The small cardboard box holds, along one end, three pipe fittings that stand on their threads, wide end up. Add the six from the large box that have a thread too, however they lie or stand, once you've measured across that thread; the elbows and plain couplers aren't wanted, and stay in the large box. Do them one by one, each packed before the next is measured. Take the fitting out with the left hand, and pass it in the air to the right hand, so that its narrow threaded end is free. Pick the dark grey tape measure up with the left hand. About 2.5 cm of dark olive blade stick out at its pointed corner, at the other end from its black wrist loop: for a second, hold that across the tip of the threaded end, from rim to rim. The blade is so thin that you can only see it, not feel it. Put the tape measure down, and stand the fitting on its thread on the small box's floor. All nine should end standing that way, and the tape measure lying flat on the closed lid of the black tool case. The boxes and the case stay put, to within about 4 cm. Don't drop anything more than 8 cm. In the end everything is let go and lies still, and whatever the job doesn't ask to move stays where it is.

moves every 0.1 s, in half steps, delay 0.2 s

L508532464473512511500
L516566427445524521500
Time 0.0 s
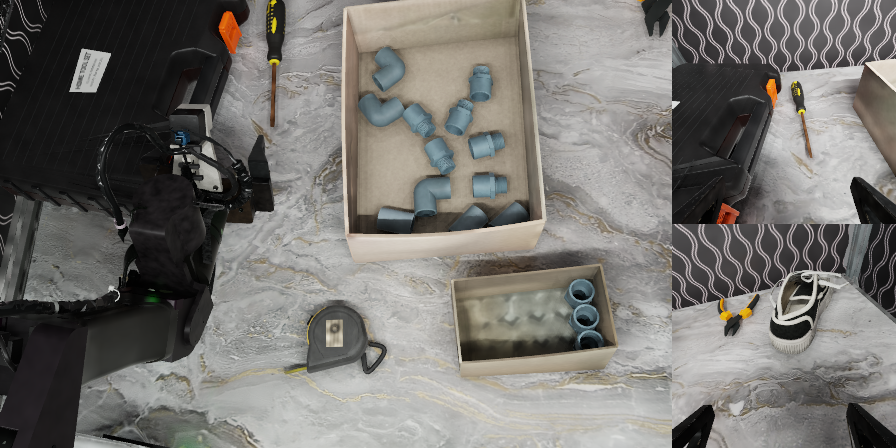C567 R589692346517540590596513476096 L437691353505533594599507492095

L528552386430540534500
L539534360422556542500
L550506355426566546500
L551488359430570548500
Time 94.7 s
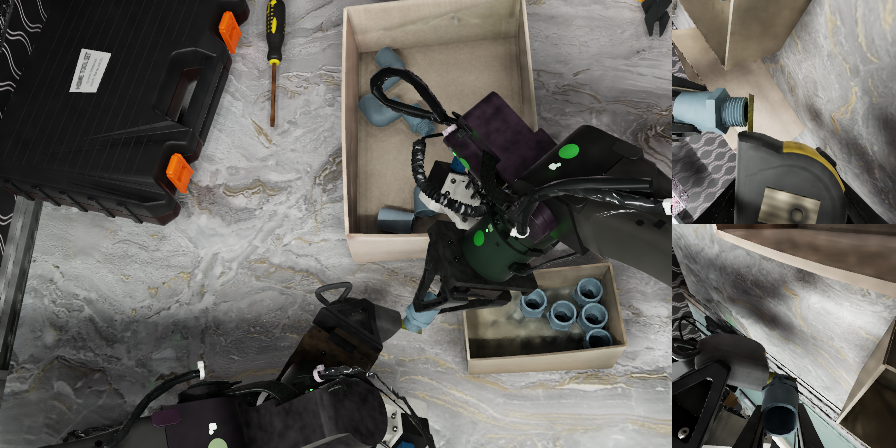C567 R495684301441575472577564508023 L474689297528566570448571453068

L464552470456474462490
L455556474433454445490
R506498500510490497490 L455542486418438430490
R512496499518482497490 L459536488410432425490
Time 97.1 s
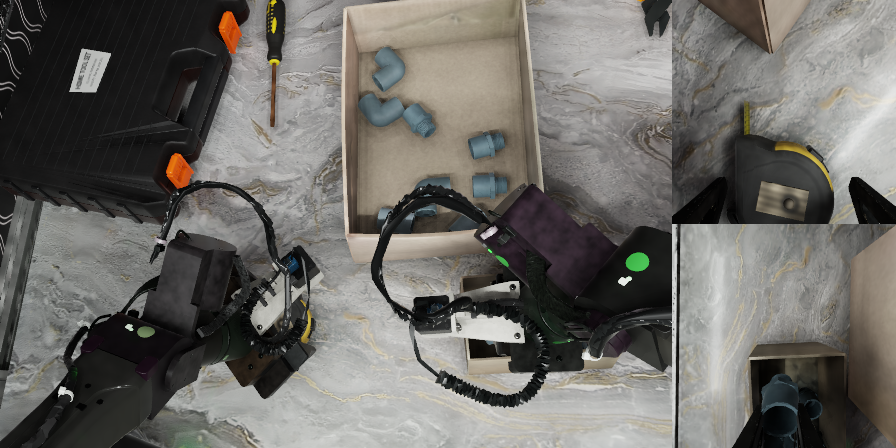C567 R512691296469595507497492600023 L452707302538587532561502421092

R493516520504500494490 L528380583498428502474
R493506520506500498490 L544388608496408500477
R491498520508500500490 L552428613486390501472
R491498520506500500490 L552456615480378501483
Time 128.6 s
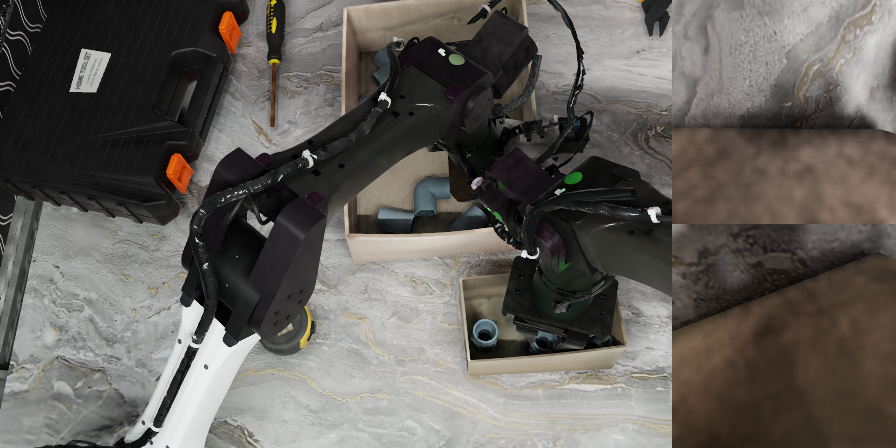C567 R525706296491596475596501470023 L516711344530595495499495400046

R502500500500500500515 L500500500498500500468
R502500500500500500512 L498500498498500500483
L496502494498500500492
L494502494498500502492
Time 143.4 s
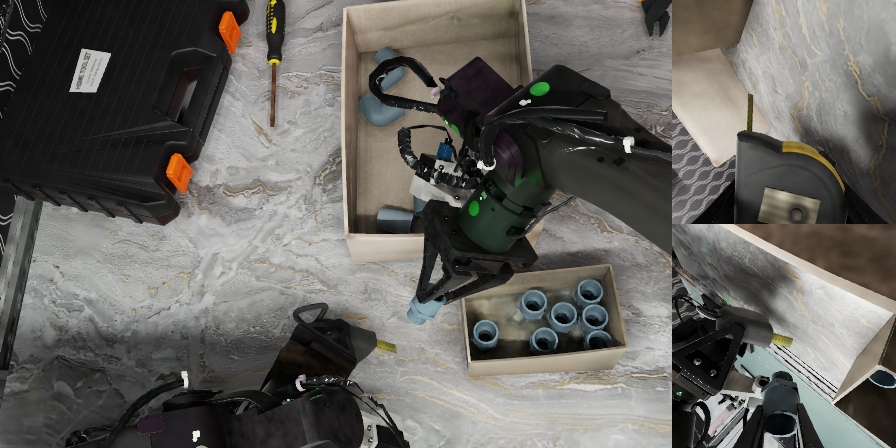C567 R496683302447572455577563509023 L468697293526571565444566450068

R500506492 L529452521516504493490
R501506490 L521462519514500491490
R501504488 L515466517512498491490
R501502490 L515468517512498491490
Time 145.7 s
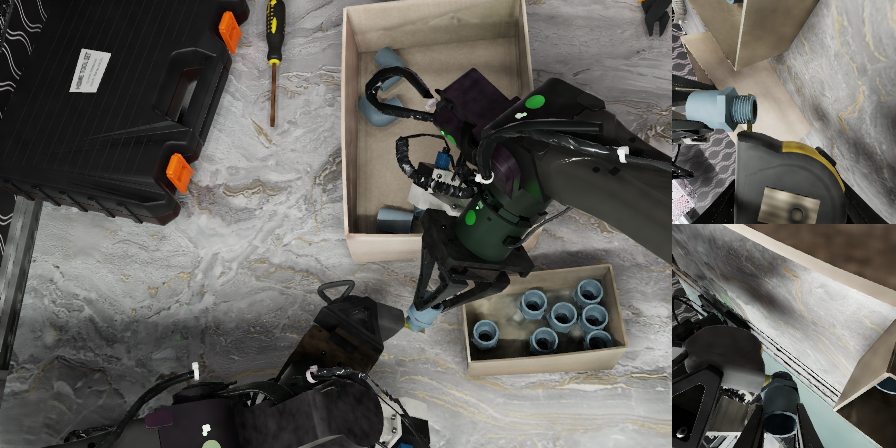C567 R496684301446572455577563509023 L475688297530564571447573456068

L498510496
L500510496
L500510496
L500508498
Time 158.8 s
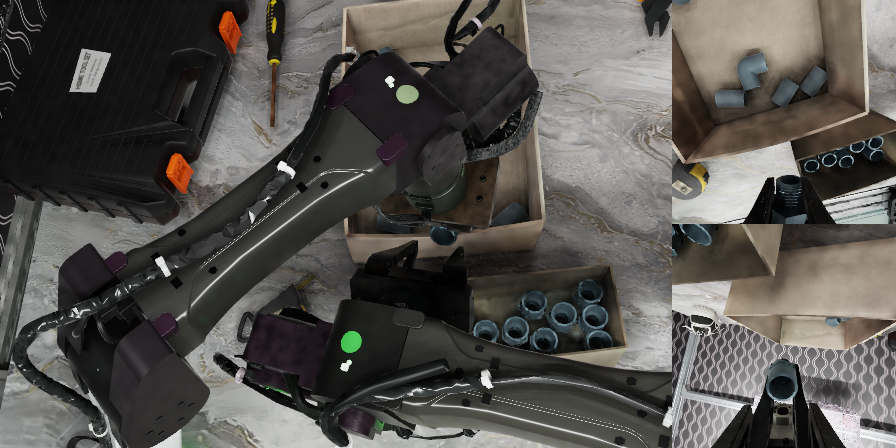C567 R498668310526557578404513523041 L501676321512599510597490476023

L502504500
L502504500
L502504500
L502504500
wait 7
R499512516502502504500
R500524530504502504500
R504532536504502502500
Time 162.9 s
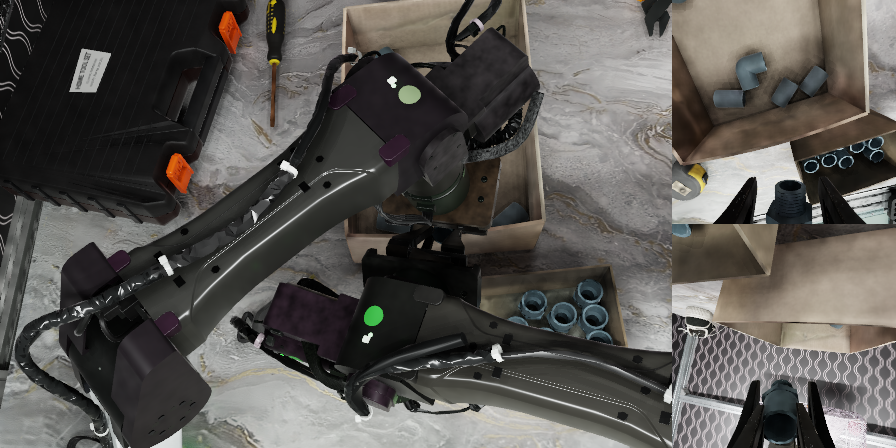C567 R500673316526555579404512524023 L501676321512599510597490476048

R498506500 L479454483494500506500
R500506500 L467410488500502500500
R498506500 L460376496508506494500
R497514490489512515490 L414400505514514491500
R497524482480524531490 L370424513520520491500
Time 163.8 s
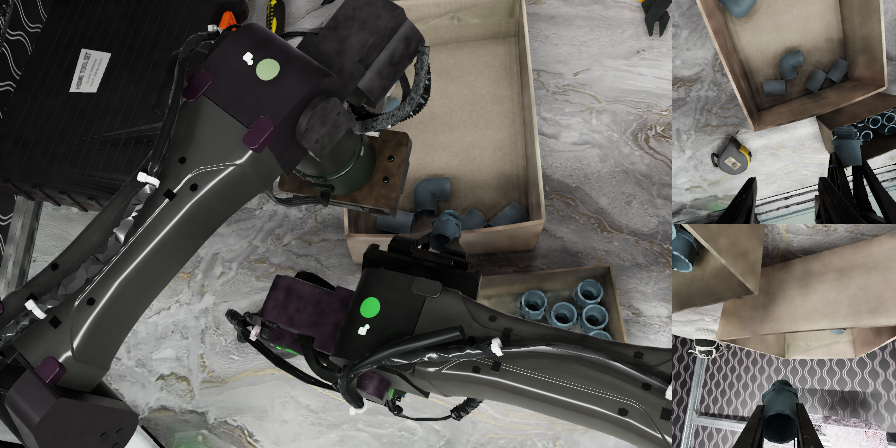C567 R499674314524571566410490543023 L472662321516597516594490468048

R490522464454592583490 L420556468557574487523
R488516463454596581490 L448568455563580485523
R484510463452600577490 L471582451561576487536
R484508461450602575490 L480590455556568489524
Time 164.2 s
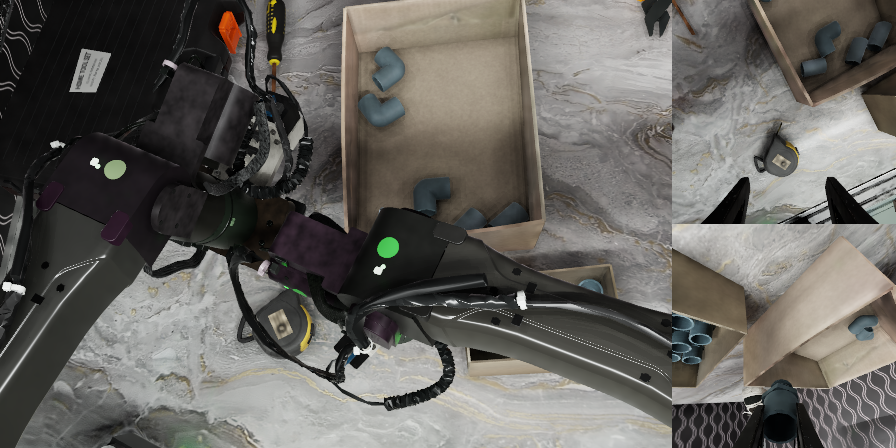C567 R499676312517588545440473575023 L456675312525594525583493445071

R480502463448604571490 L488584471544552492513
R478494463448606571490 L493576480534538494500
R476484465445606567490 L502550494524526493500
R472480465443606567490 L504532500520518493500
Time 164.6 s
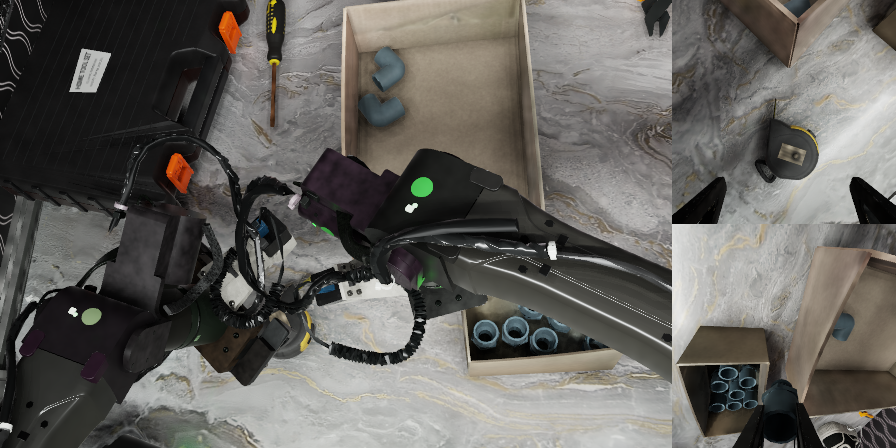C567 R500679310506598518492482598023 L449694301534589530566500425094

R470480468439606563490 L509504512518512493500
R466482470435604561490 L511490515516510493500
R463478476433602558490 L511484517514506493500
R463474478431598556490 L509484514512504493500
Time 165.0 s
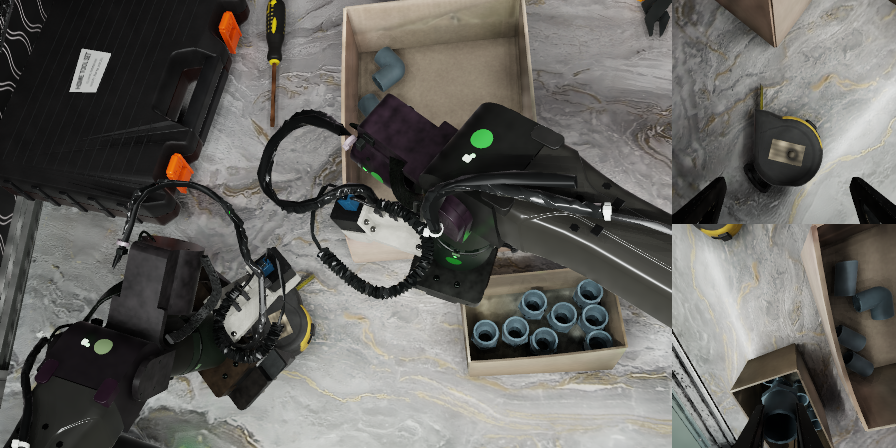C567 R501680307481598493551516585023 L449700299536588531561502421094

R465472482431592552490 L507486512510504493500
R471474485430586548490 L507486510508502494500
R475476489440574539490 L506488508508502494500
R480478493448562533490 L506492504504502496500
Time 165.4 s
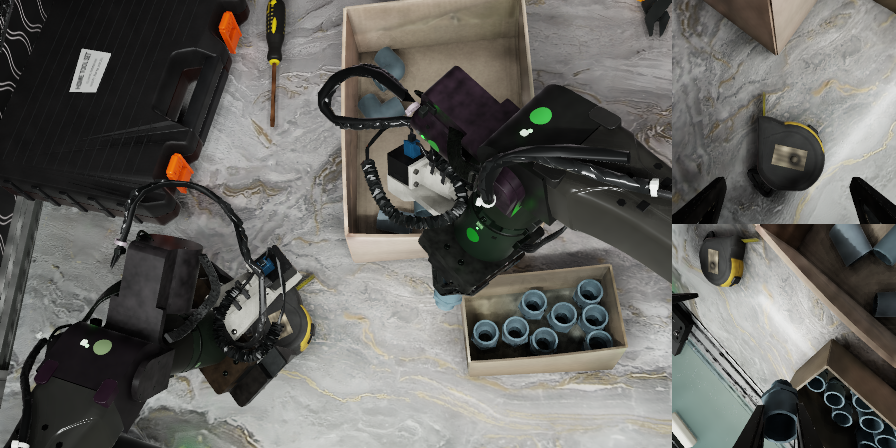C567 R501681305460589479575545548023 L449699300538587532561503420094

R480476495463544526490 L502496502
R482476497475532523490
R482474499487520519490
R484474499493512516490
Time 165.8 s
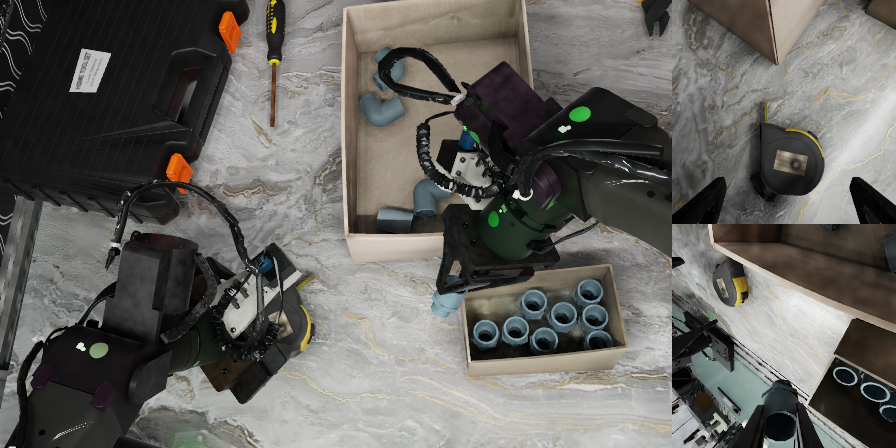C567 R501682304447581473581557513023 L450698301540585534560504420094

R484474501497506516490
R486476499499502514490
R486476499501500514490
R488478499501500512490
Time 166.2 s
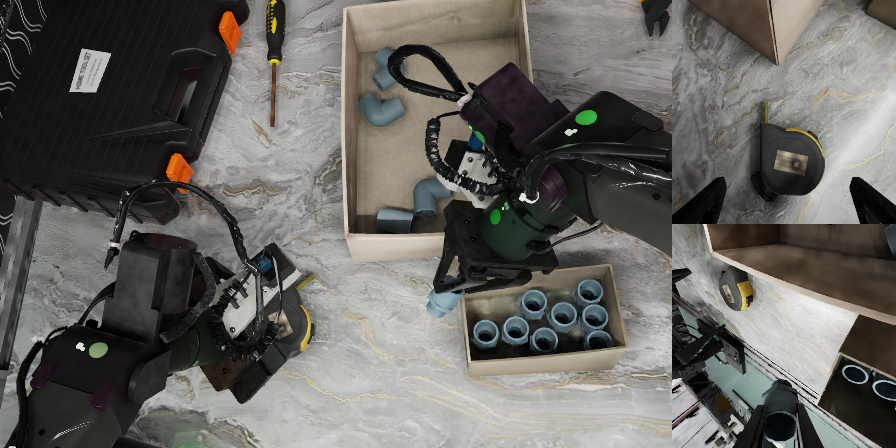C567 R501681305445579473580559509023 L450698301540585534560504420094

R490480499501500512490
R494486498500500508490
R496494500
hold
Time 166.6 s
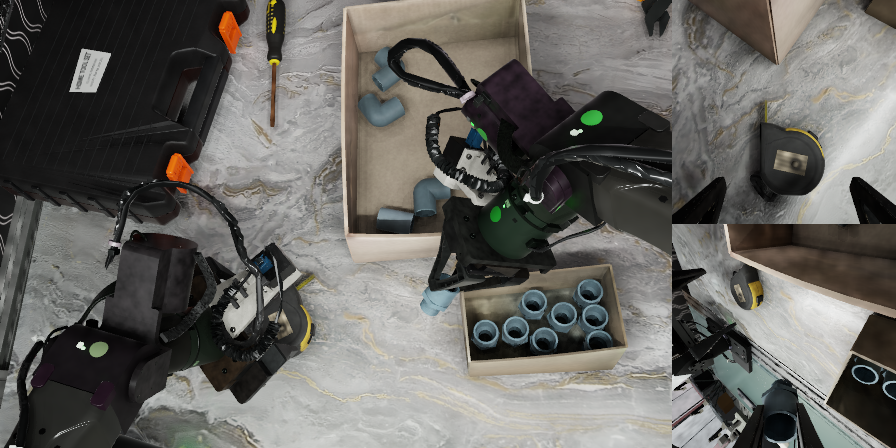C567 R499679304441576474577563509023 L450698301540585534560504420094

hold
hold
hold
hold
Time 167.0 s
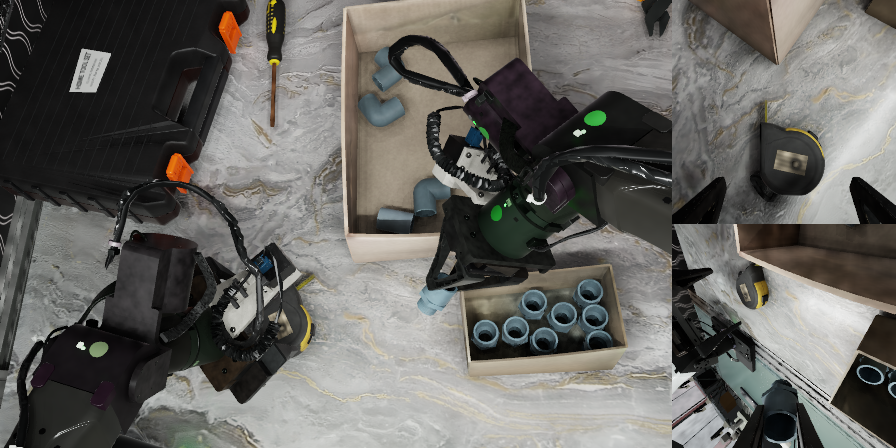C567 R499678304440576474577564509023 L450698301540585533560504420094

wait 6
L498518504502496500500
L498536508506490498500
L507560516500490500500
L517570523496492502500
L519556525494494504500
L515546517494496504500
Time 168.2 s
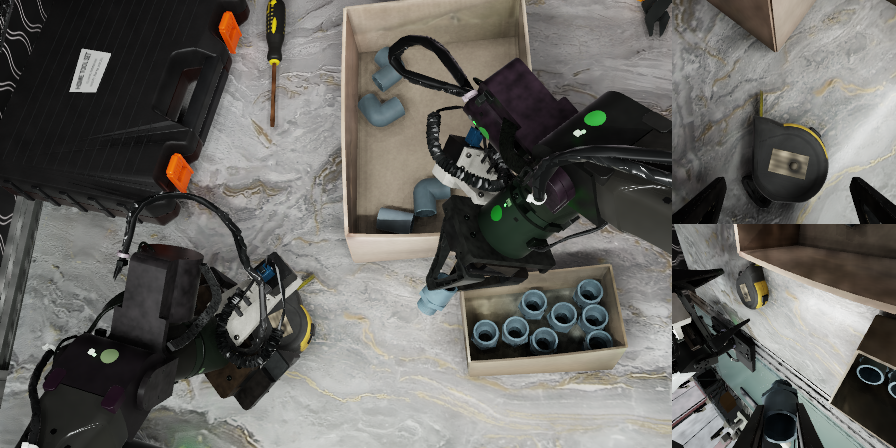C567 R499678304440576474577564509023 L450706300538587531562501421094

L507518516
L505506516506496500500
L503502510506496500500
L500504506
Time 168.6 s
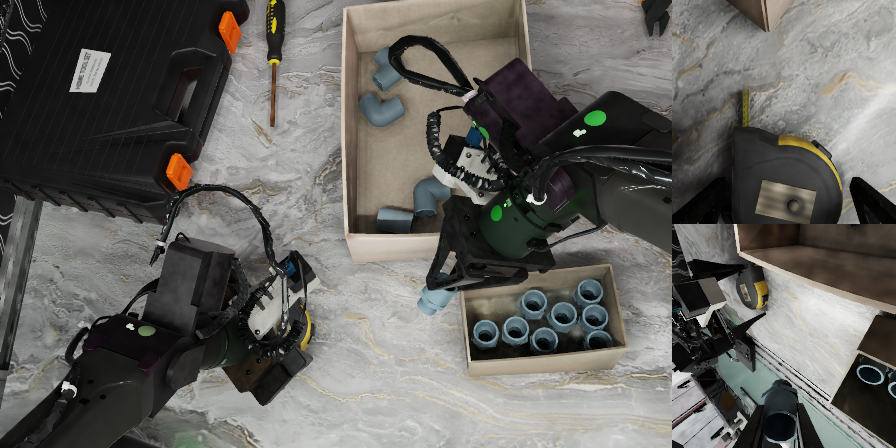C567 R499678304440576474577564509023 L451712302536589527562499421094

L500504502
L500504500
hold
hold
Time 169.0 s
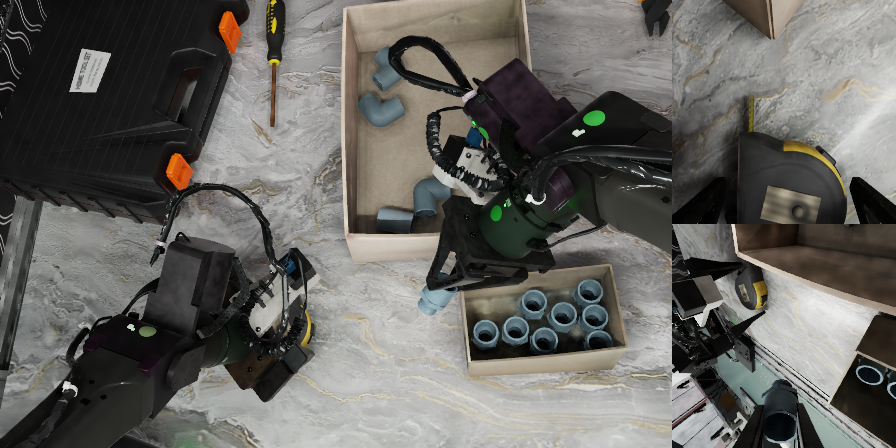C567 R499678304441576474577563509023 L452712302536589528562500422094

hold
hold
hold
hold
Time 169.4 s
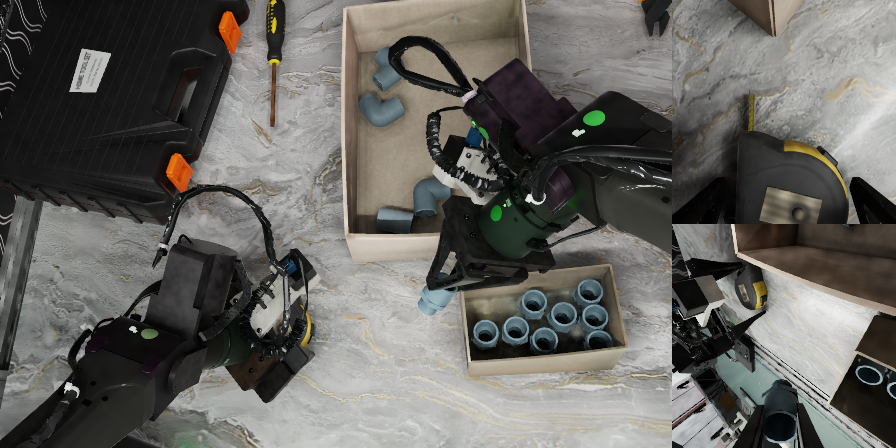C567 R499679304441576474577563509023 L451713302536589529563500422094

L500500500500500500460
L500500500500500500460
L500500500500500500472
L500500502500500500481
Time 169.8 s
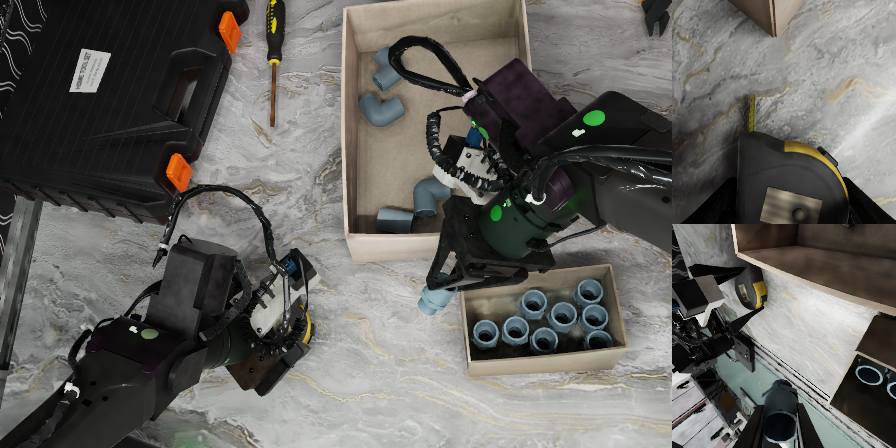C567 R499678304441576474577563509023 L451713302536589529563500422068

L500500500500500500481
L500500500500500500481
L488484501509508516490
L476466501518518529490
L484444507541536550490
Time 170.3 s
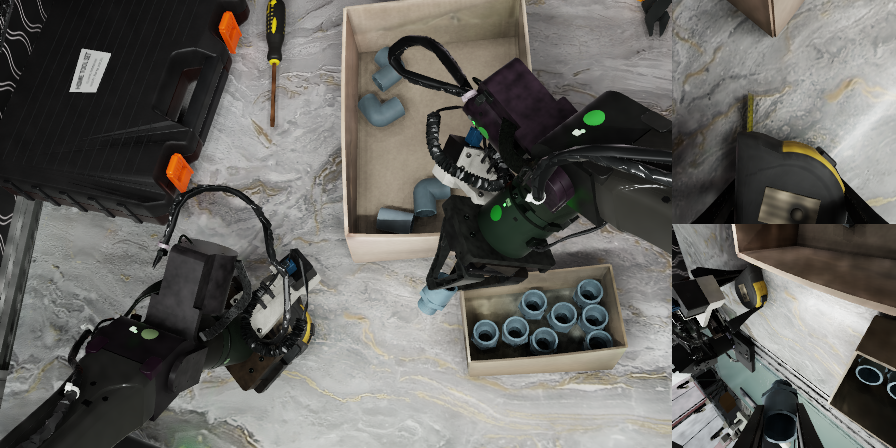C567 R499678304441576474577563509023 L451713302535589529563501422068

L499426518559554561490
L525420519572568566490
L533424518576572568490
L541432510576574566490
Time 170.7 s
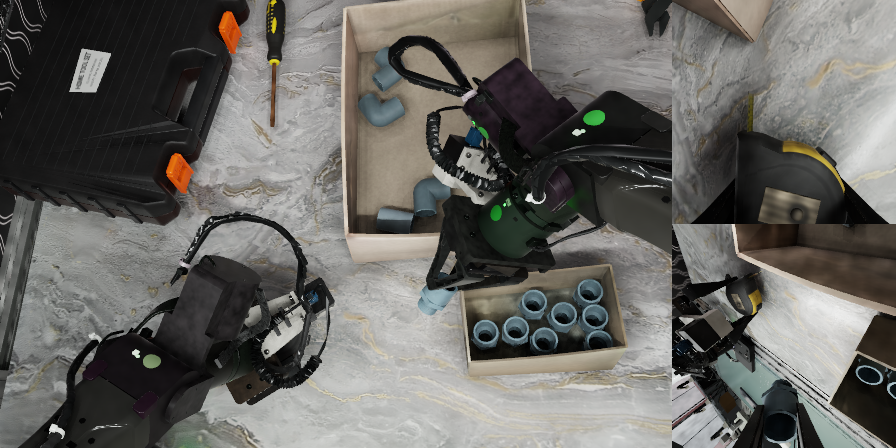C567 R499678304441576474577563509023 L452706300523588542536532412068

L547430510575574564490
R488514495 L550432507573574556490
R473528489502498502490 L556434503569572552490
R471538485500500500490 L558438505558562541490
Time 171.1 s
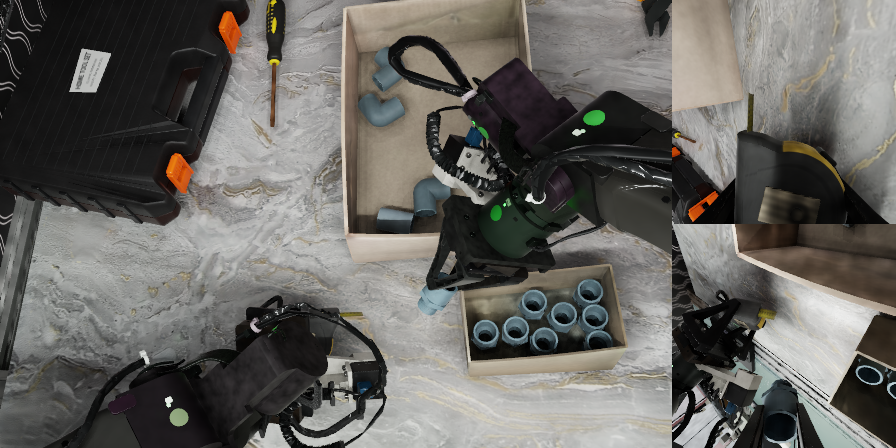C567 R499678304441576474577563509023 L461701296521579558479561424068

R475544475496500498490 L558444505550554533490
R485534483 L551442515537534518490
R492522492 L547436524526520505490
R496512498 L539440526520508495490
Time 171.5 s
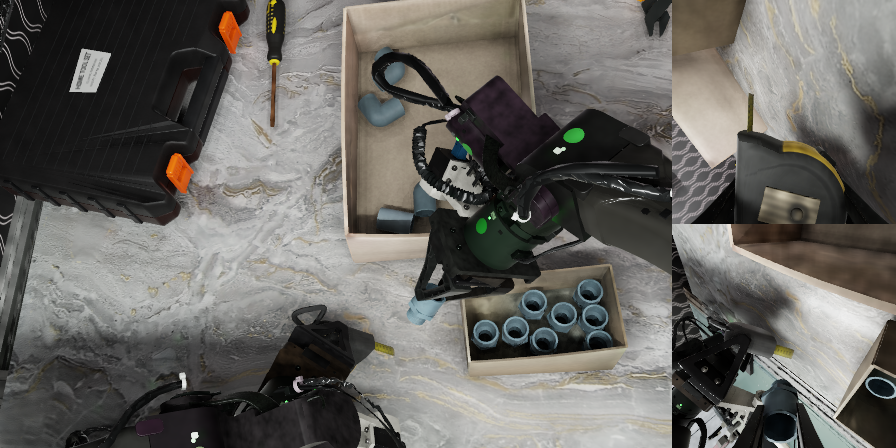C567 R496683302441576473577563510023 L467698293526572565444566450068

R498512494 L533448522516502491490
R500512494 L523458519512500493490
R500512492 L519462517512498493490
R500510494 L519462515510498491490
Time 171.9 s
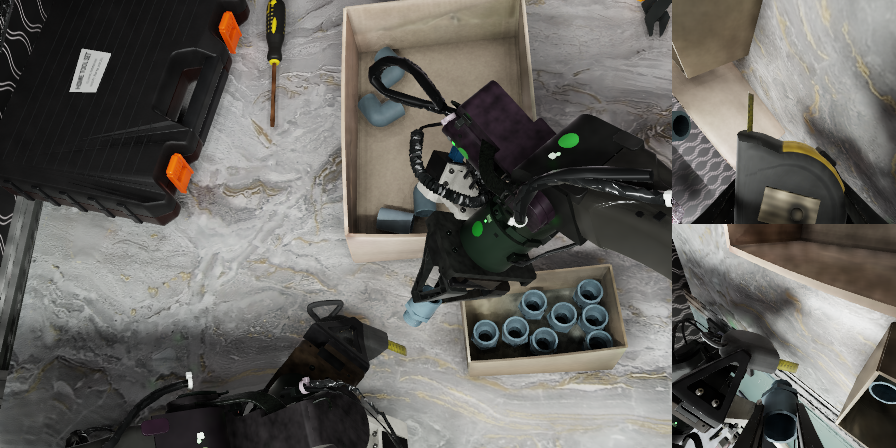C567 R495683303440576473577563509023 L470696294528569566440567455068

R498506496 L519462515510498491490
R498502498 L517468513510498491490
L511478509506498494490
L504492506
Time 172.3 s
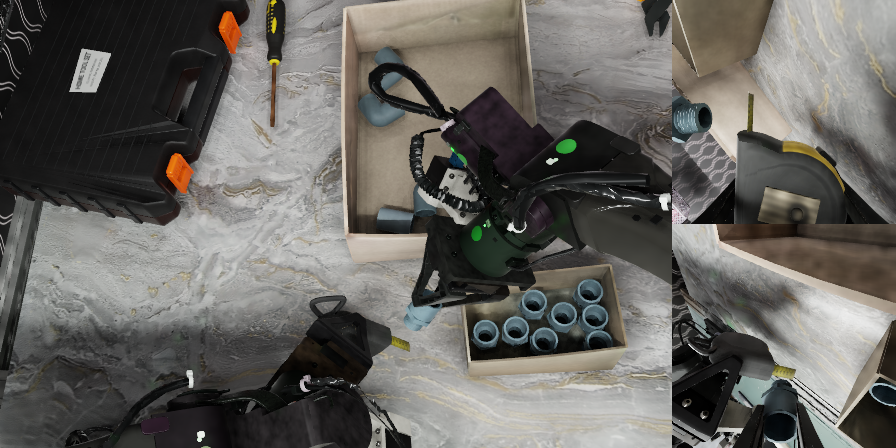C567 R495684302441576473577563508023 L472692295529567568442569457068

L500496502
L500498502
hold
hold
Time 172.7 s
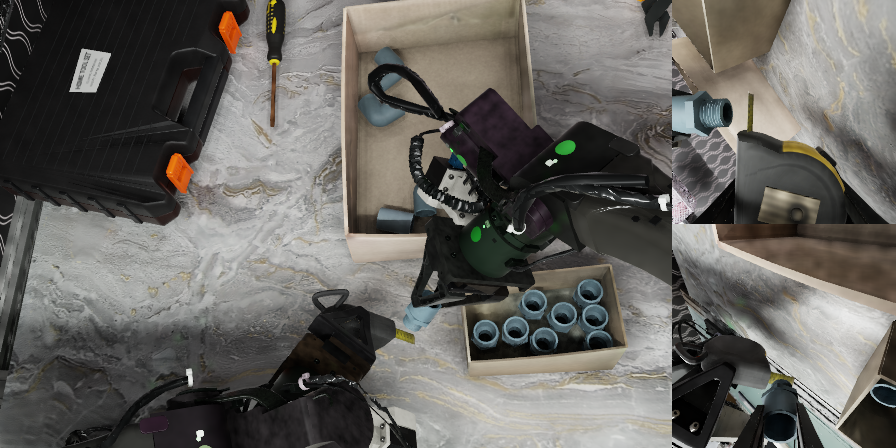C567 R495685302441576473577563508023 L472691296530565570443571458068

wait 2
L506496502498498496490
L510492503498494494490
L512492505496492492490
L512494503495492490490
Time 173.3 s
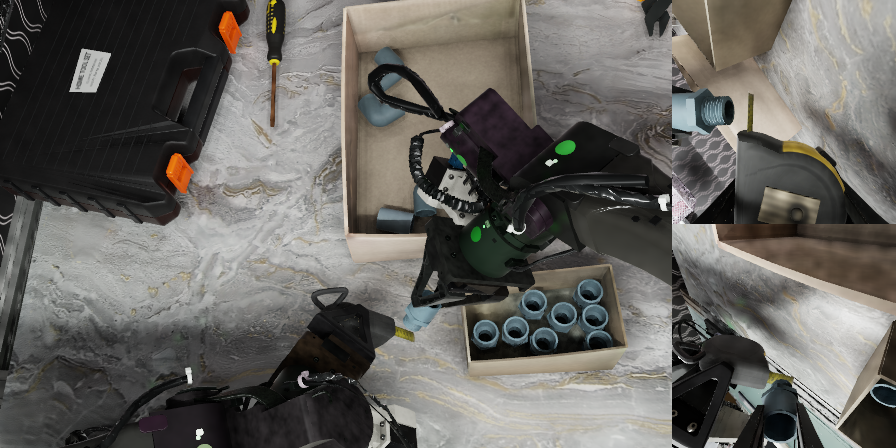C567 R495685302441576473577563508023 L473690296530565570444571458068

L506498502496494492490
L502502500496496494490
L500504500496496496490
L502504498
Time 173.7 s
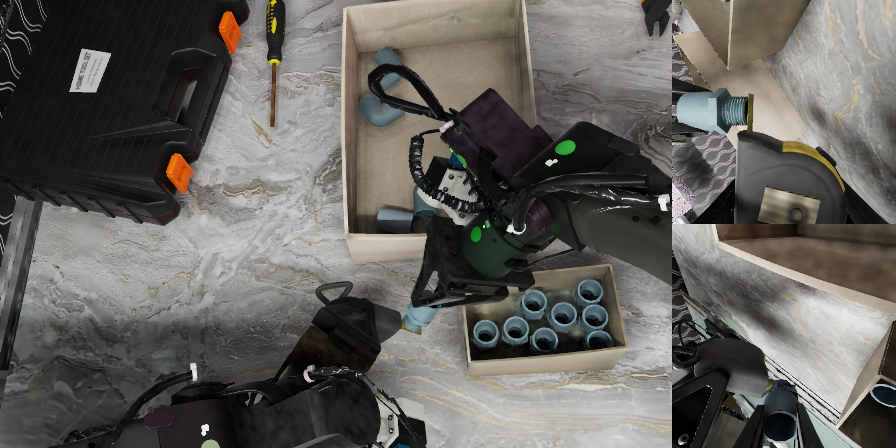C567 R495685302441576473577563508023 L474689297530565570447572456068

L502504496
L502504496
L502504496
L502504496
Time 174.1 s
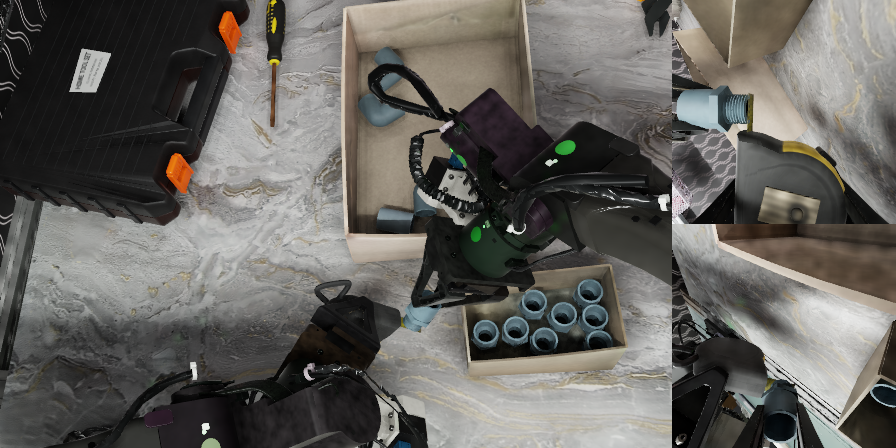C567 R495685302441576473577563508023 L474689297529565570448573455068

L502504496
L502502496
hold
hold
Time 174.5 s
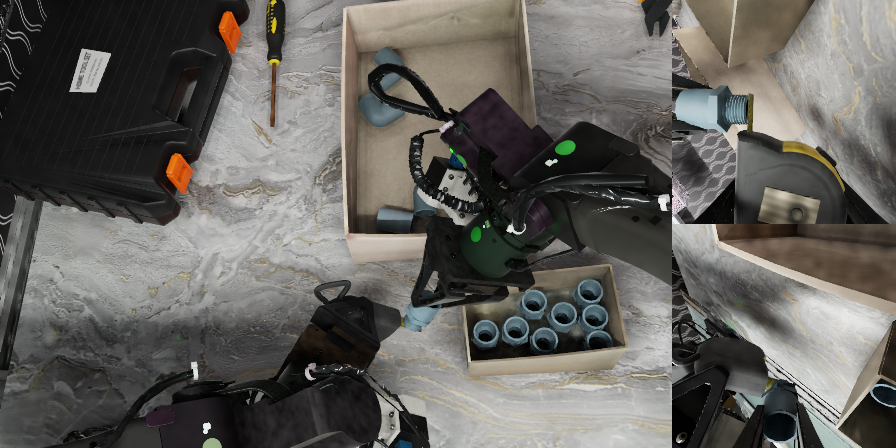C567 R495685302441576473577563508023 L474689297529565570449572454068

hold
hold
hold
hold
hold
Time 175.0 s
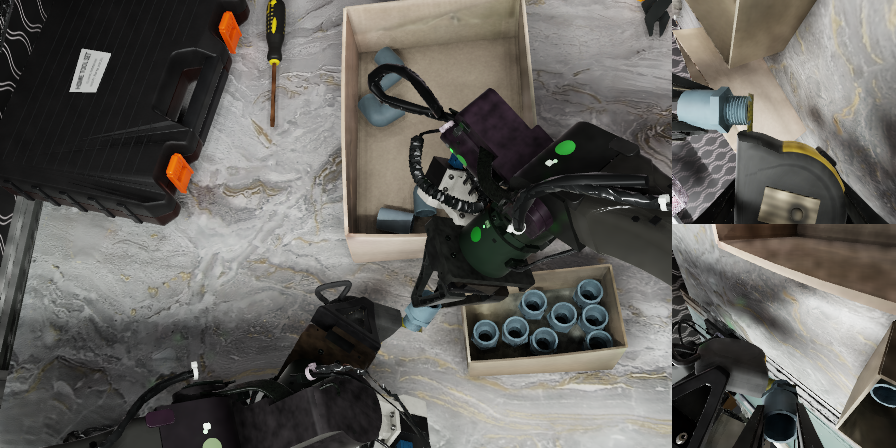C567 R495685302441576473577563508023 L474689297529565570449572454068

hold
hold
hold
hold
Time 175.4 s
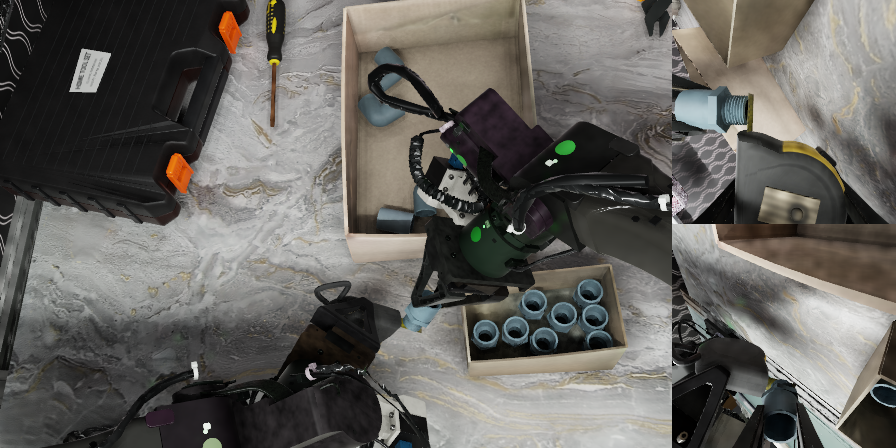C567 R495685302441576473577563508023 L474689297529566570449572453068

hold
hold
hold
L474518493500498504490
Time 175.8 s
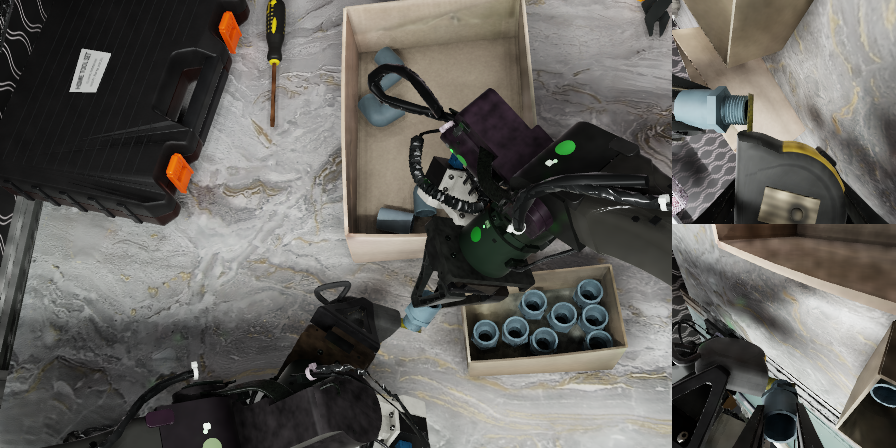C567 R495685302441576473577563508023 L474689297529566570449572453068

L445534485498494508490
L396520503498474506490
L353504526496454506490
R508498504506502496490 L351482562501422484490
R514496505512504491490 L364478581502402464490
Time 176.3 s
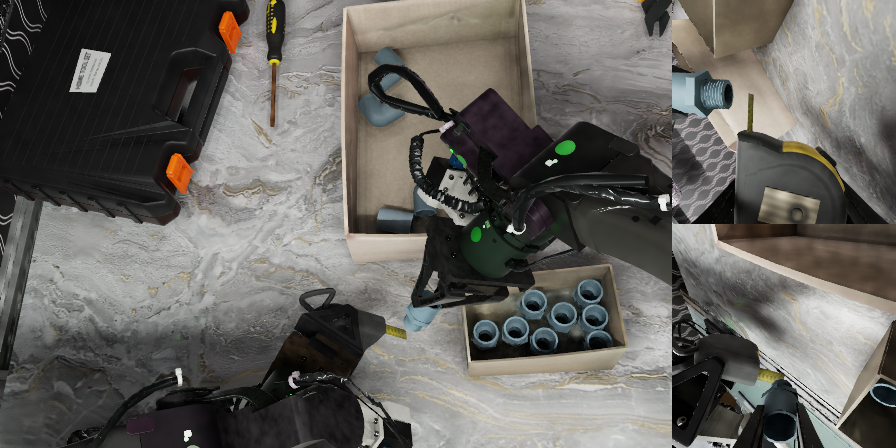C567 R495685302441576473577563508023 L465689297525566571454573449068

R527492511521510485490 L398490583503392448490
R535482516529516482490 L424496582507386436490
R545470522539522478490 L450490583512384425490
R550466527545526476490 L457482588518380421490
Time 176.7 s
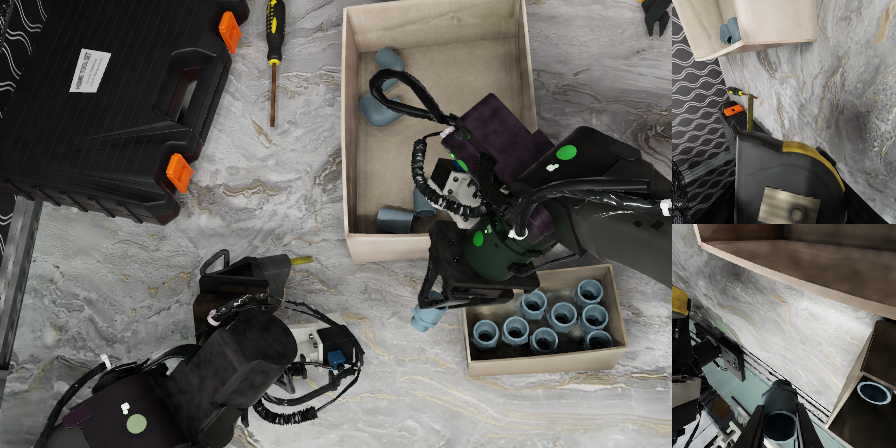C567 R499685302447583481582556511023 L444689310492566575508575435068

R552472527547528476490 L455478594524378419490
R554478529547530476490 L453480595526376421490
R554484531549532475490 L449490595520376423490
R552482533549532477490 L447498593516378423490
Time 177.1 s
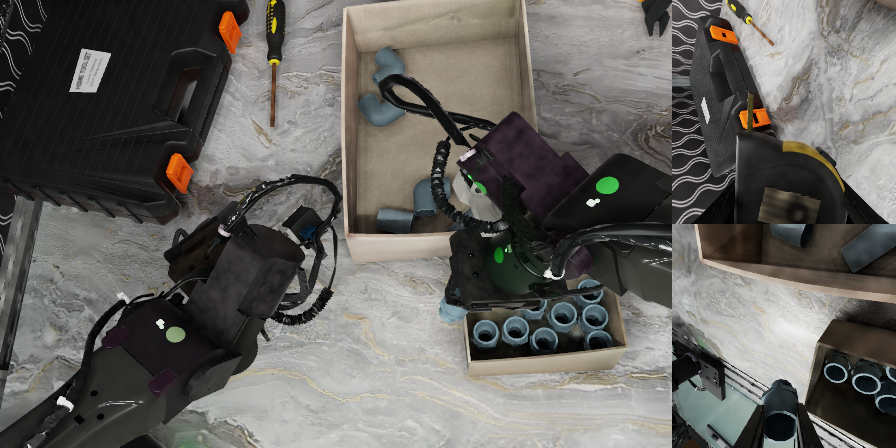C567 R506682302456590501589544514023 L438687323473568568560567457068

R546482532549530481490 L443506591510378423490
R544480532547530484490 L442514585504378426490
R532494528539526486490 L440518585502380428490
R523504525531522486490 L440518585500380430490
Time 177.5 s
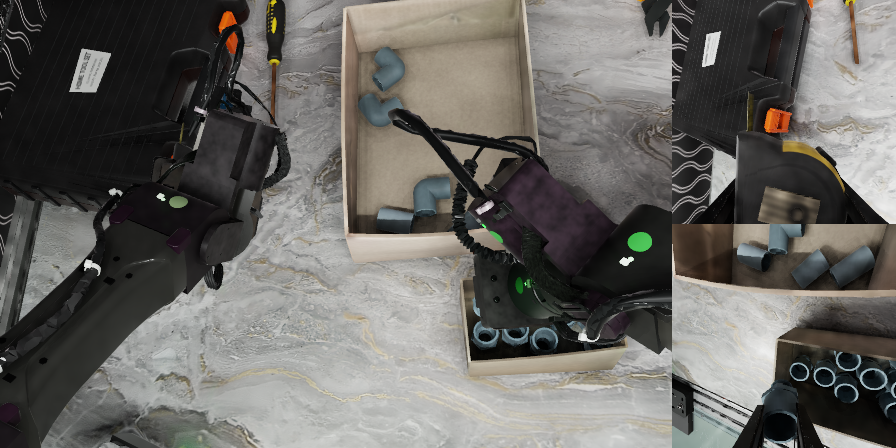C567 R513682302468592522595529513023 L430686342461576551591539512068

R509520524517518489490 L432516582503394440490
R499528522506512492490 L426514580503406450490
R493532522500510492490 L427518554502434468490
R491538520498508492490 L432520536499456484490
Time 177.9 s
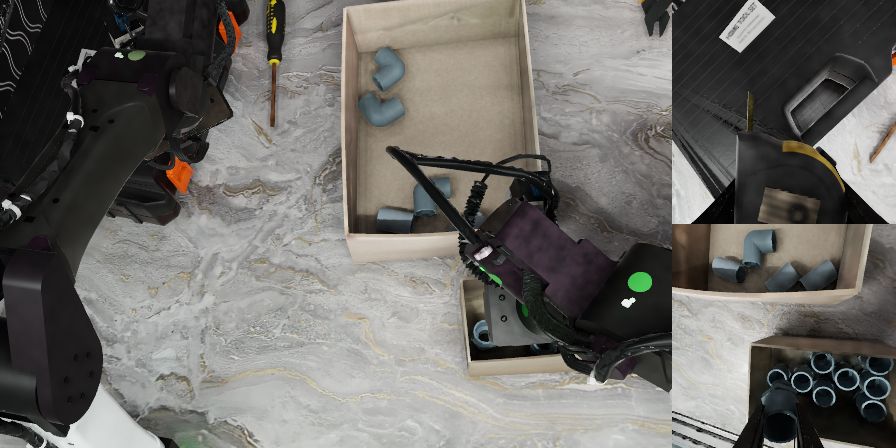C567 R516685302478592531597520510023 L420685363464586535578507563068

R491532520500508492490 L441522515496472492490
R489524523502508494490 L443520515496480496490
R489516523502508496490 L441518517496484498490
R489506523504506500490 L439518519496484500490
